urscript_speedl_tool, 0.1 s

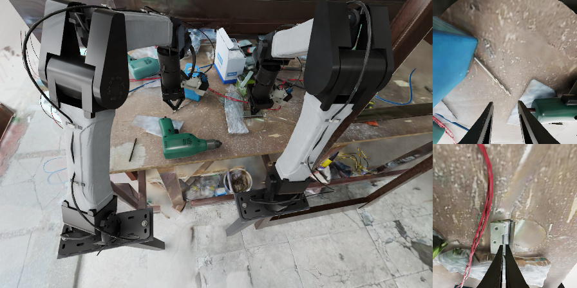R 184 501 456, 1 100 -2, 16 -2 -99, 6. L -101 480 455, -1 100 -2, 21 -1 -98, 41. Camera 525, 8 85 52, 100 -9 0

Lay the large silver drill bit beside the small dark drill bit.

speedl(in_tool([0.000, 0.000, 0.000, 0.00, 0.00, 0.00]), a=5) # right
rq_move(242) # right
speedl(in_tool([0.004, -0.003, -0.006, 0.00, 0.00, 0.00]), a=5) # left
rq_move(140) # left
